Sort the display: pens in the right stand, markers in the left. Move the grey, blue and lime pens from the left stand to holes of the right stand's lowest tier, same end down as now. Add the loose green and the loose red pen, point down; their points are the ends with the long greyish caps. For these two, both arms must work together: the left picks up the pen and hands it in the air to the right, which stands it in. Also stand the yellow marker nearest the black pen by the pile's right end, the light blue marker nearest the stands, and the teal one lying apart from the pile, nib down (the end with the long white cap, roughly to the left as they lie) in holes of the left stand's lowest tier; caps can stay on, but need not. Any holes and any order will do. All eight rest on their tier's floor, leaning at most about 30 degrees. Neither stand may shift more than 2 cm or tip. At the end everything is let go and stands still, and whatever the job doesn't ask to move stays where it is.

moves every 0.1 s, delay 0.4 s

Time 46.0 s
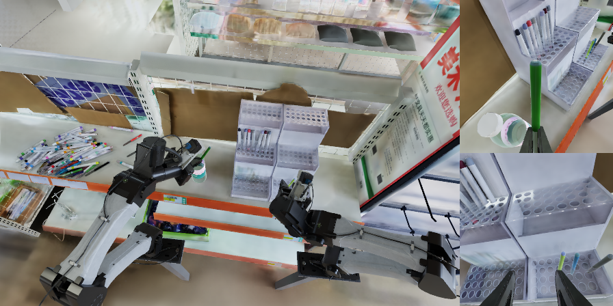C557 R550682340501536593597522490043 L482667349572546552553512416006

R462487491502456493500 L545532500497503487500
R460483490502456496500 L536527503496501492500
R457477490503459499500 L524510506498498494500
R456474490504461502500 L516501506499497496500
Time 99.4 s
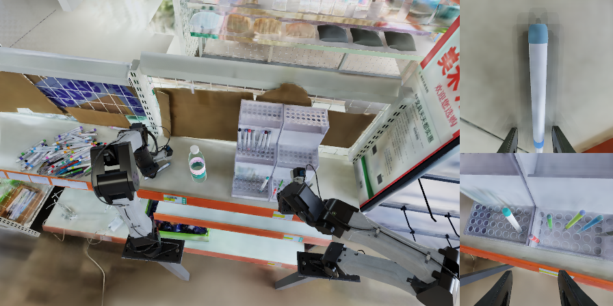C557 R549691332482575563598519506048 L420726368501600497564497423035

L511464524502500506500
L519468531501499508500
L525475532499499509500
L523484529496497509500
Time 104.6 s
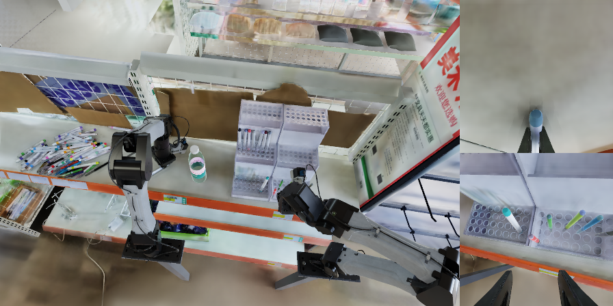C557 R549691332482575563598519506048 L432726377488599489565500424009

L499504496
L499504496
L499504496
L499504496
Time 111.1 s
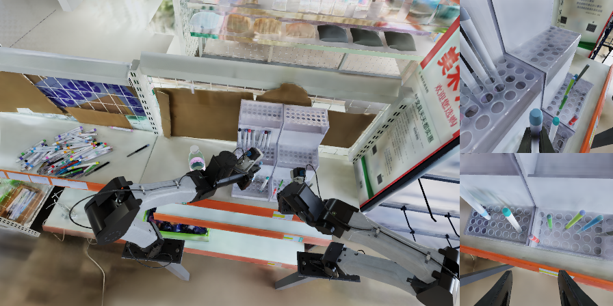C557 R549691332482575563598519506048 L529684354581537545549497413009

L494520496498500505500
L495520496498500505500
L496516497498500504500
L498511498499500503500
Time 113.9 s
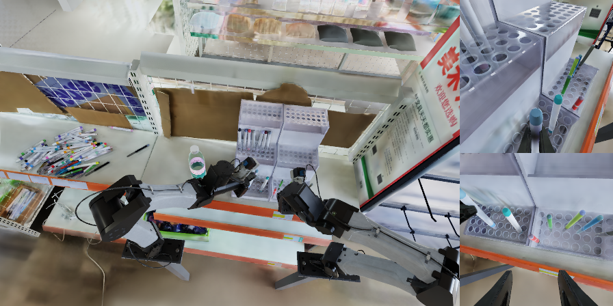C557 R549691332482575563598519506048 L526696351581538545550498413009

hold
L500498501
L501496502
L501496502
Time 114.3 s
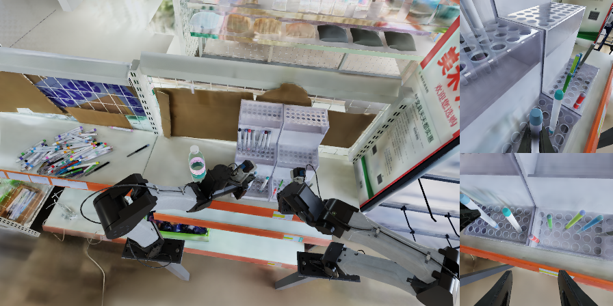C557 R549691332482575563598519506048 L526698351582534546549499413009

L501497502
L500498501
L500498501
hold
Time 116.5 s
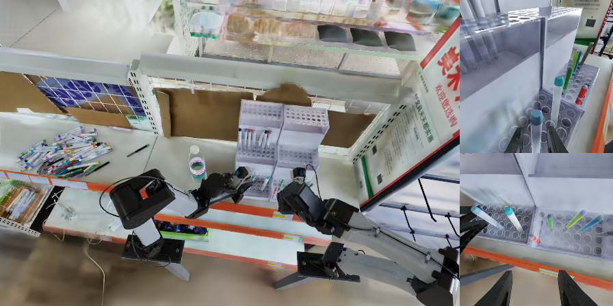C557 R549691332482575563598519506048 L525702350584524548550499413026

L477475487501500500500
L479462490503499501500
L482454494505498503500
L480440499507497507500
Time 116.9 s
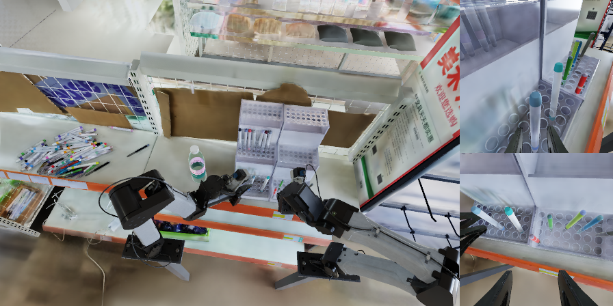C557 R549691332482575563598519506048 L521705348583529547550498413026

L478422504510497509500
L471404511513496510500
L463403515513496513500
L454413515510497518500
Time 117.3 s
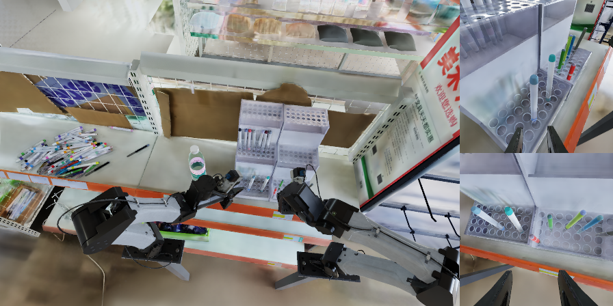C557 R549691332482575563598519506048 L512700342579541545550500413026

L448421515508498521500
L444431516505499522505
L442441518502501524505
L442458520498503524500
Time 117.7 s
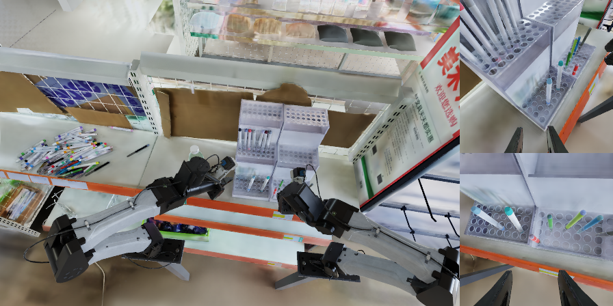C557 R549691332482575563598519506048 L498677345566556550553512416026

L444468522496506523500
L442483526493507522500
L440491528492508520500
L437500529491510518500
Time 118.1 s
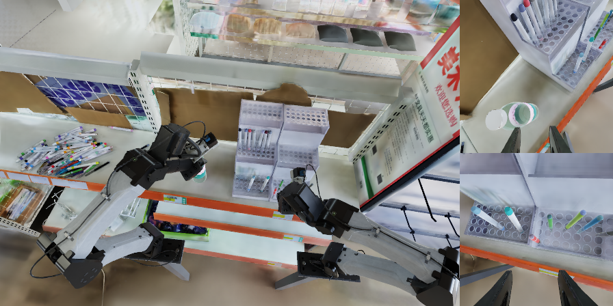C557 R549691332482575563598519506048 L475660351542576550555522420030

L437507528491511516500
L436514525491512513500
L435517521491512512500
L433520517491512511500
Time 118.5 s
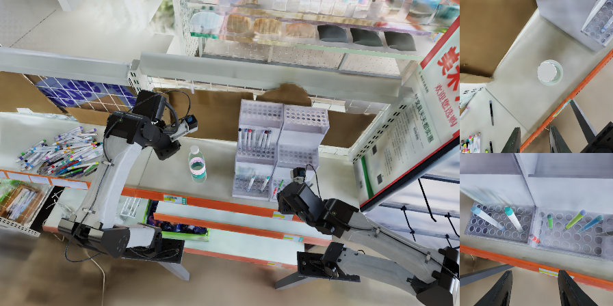C557 R549691332482575563598519506048 L452659361520591535552520417030

L432523514492512511500
L431526509492512510500
L430527507492512510500
L429527507493512510500
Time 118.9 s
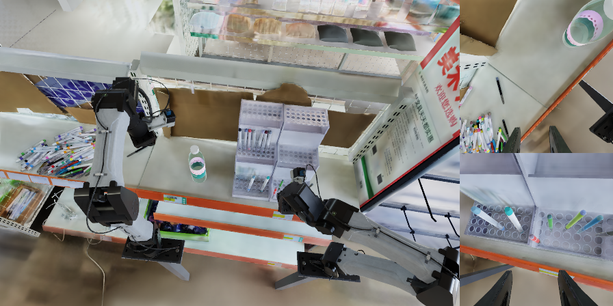C557 R549691332482575563598519506048 L430668370510597520547513413030

L428528506492512510500
L428530504492512509500
L427531503493512509500
L428531503494511509500
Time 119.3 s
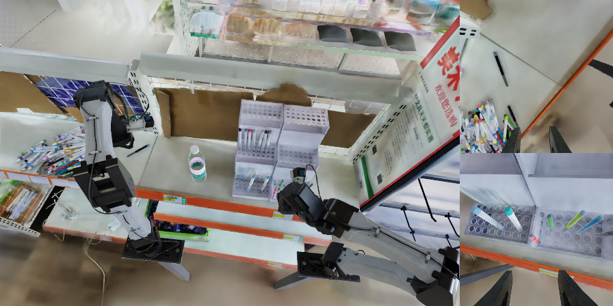C557 R549691332482575563598519506048 L407679373504600508542506409030

L428531503494511509500
L433529505495510509500
L437528506495510509500
L448524506496508507500
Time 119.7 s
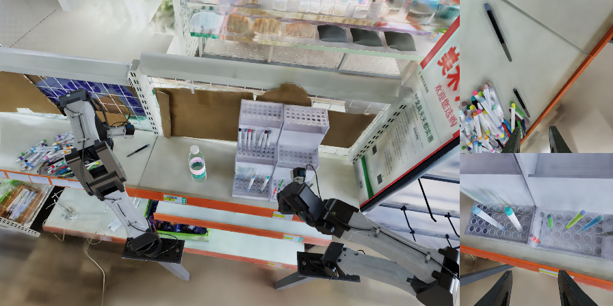C557 R549691332482575563598519506048 L383693375497600499536500407030

L456520505497507506500
L468520504498506505500
L477523503499505504500
L487519501499504503500
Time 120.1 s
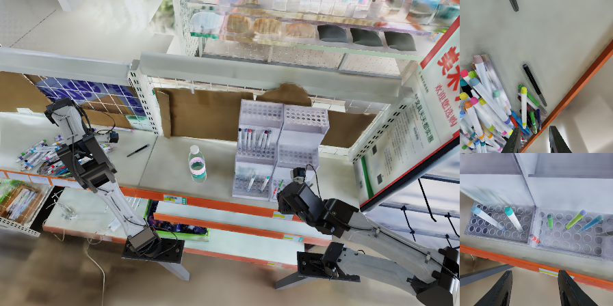C557 R549691332482575563598519506048 L363705378490599495530498405030

L495518496497503501500
L499514494496502499500
L499509495497502499500
L499506496497502499500
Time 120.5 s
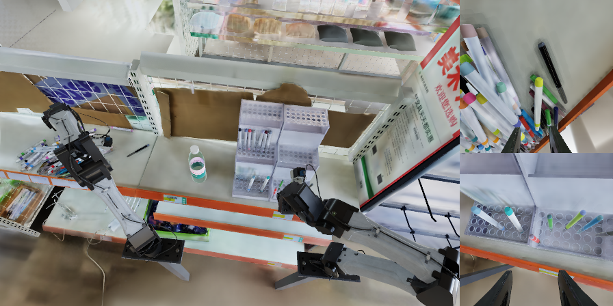C557 R549691332482575563598519506048 L355712381485599497527501404030

L499505496
L498504496
L498504496
L498502497
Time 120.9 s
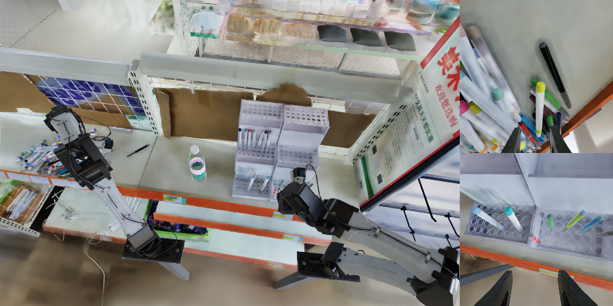C557 R549691332482575563598519506048 L355714380485599496527500404030

L498500498
L499499499
hold
hold
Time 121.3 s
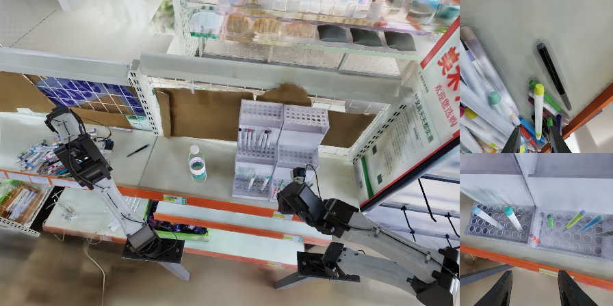C557 R549691332482575563598519506048 L354715380486599495525498403030

hold
L500506498
L501514495500499500500
L502522493
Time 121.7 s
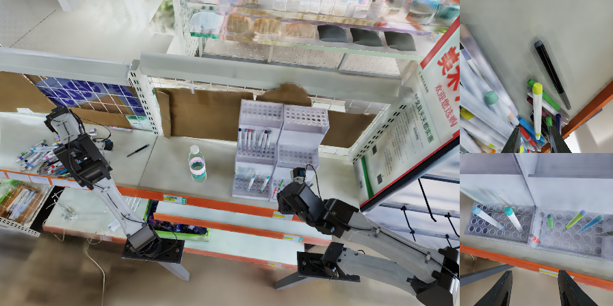C557 R549691332482575563598519506048 L354715379486599494525498403030

L503524493
L501517497
L501511499500499500500
L500507500501499500495
L501507498500499500495
L503506497
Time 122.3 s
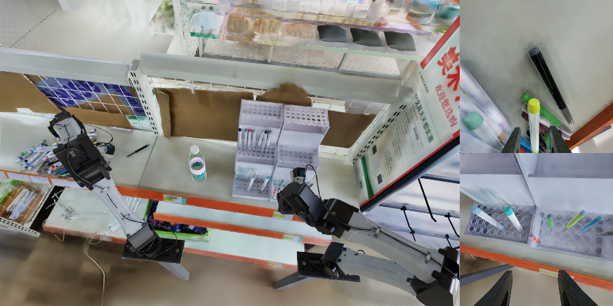C557 R549691332482575563598519506048 L354722378486599494526498403030

L503505498
L502504498
L502504498
L502504499500500499495
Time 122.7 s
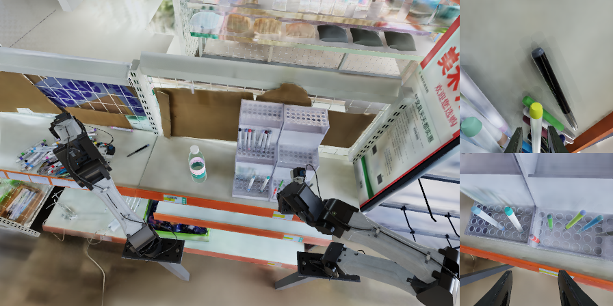C557 R549691332482575563598519506048 L354723378485599495526499403026

L501502499500500500495
L501500500500500500490
L501500500500500500490
L501500499500500499491
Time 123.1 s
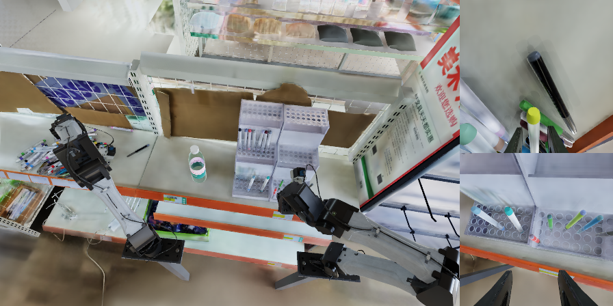C557 R549691332482575563598519506048 L354724378486599494526498403024

L501500500500500499493
L501500500500500499495
L501500500500500500495
L501500501501500500495
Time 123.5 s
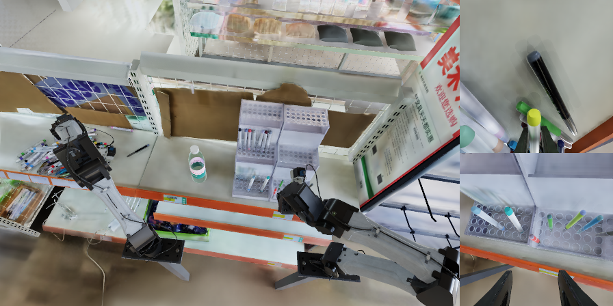C557 R549691332482575563598519506048 L354724378485599494526498403011

L501500500500500500495
L502500500500500499505
L501493500
L501486501
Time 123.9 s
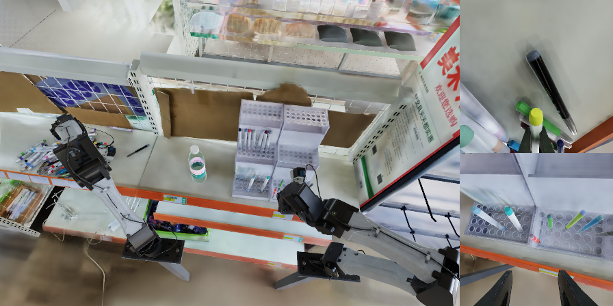C557 R549691332482575563598519506048 L354724378485599494526498403009

L502473501
L501461504503499501500
L506455507506498503500
L515454507508498503500
L533450502510497501500
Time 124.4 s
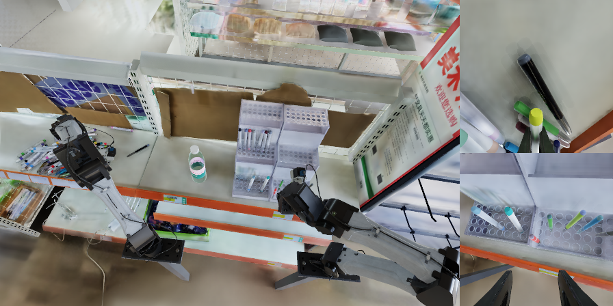C557 R549691332482575563598519506048 L356723375488599490526493404009

L550448498510496499500
L565448497511495496500
L571448498512494495500
L574449497512493493500
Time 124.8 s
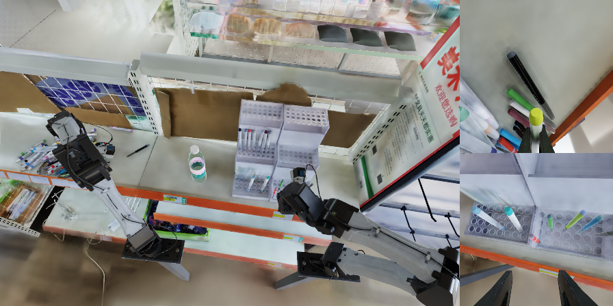C557 R549691332482575563598519506048 L359715373489599490528494404009

L575450497512493492500
L576452496513492491500
L577454496513492490500
L578454494513491489500
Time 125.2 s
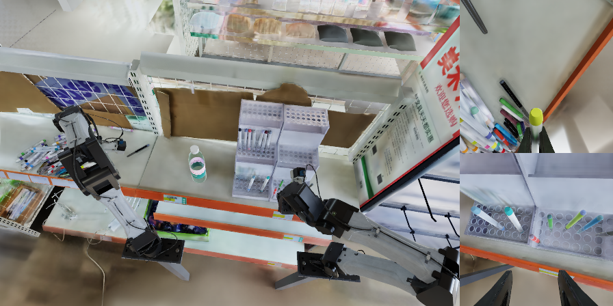C557 R549691332482575563598519506048 L381701369495600496531498405009

L578455493513491488500
L578457489513490486500
L579459487513490484500
L580461483512491481500
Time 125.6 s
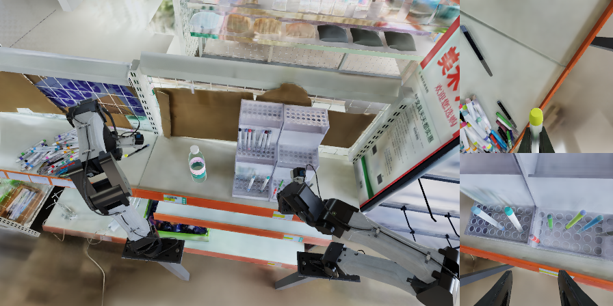C557 R549691332482575563598519506048 L405687365504600505535503406009

L581463480511491479500
L582466477509492476500
L583469474508492474500
L584474475507493471500
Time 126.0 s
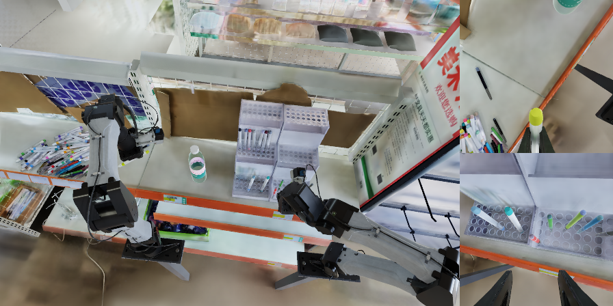C557 R549691332482575563598519506048 L427677360514598515540508409009

L584478476506494468500
L585486480503495467500
L585493482501496466500
L582505489499497468500
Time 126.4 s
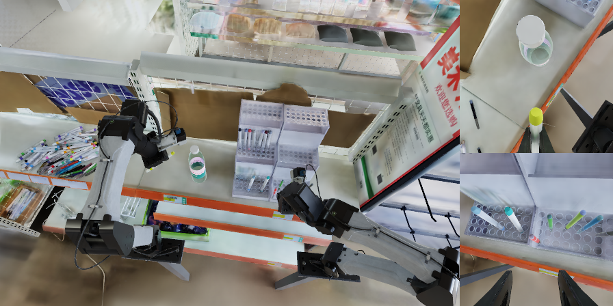C557 R549691332482575563598519506048 L456668352536589528544510411009

L577513493499496471500
L566521499500495476500
L555526504501492480500
L540527509502490485500
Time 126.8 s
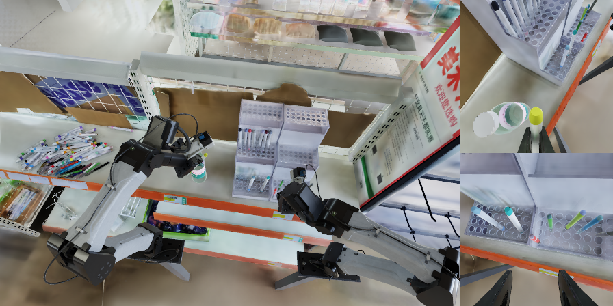C557 R549691332482575563598519506048 L486666349565567536543506410009

L531528510501490490500
L518528509501491494500
L511527507501493497500
L504522504500495499500
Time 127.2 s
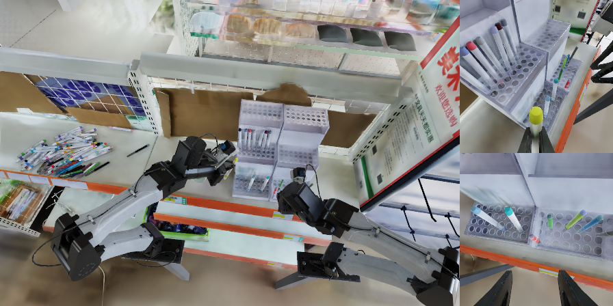C557 R549691332482575563598519506048 L510674349581544539543500410009

L503515502500496499500
L502503501501497498500
L502497501
L502494501
